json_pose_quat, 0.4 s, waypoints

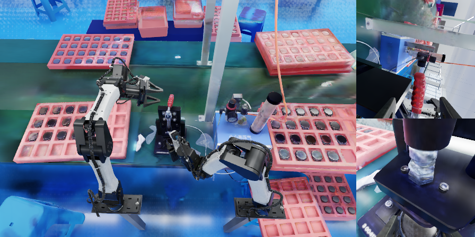R 284 80 61, 78 52 -35, 56 -83 2, 51. L 396 138 279, 11 -95 -28, 20 -26 95, 55. Camera -196 35 978, 56 2 -83, 3 -100 0
{"right": {"position": [0.284, 0.080, 0.061], "rotation": [0.160, -0.785, -0.246, -0.546], "gripper": 0.051}, "left": {"position": [0.396, 0.138, 0.279], "rotation": [0.598, 0.794, 0.111, -0.017], "gripper": 0.055}}

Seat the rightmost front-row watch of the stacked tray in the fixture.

{"right": {"position": [0.283, 0.086, 0.057], "rotation": [0.186, -0.779, -0.252, -0.542], "gripper": 0.048}, "left": {"rotation": [0.597, 0.794, 0.111, -0.017], "gripper": 0.052}}
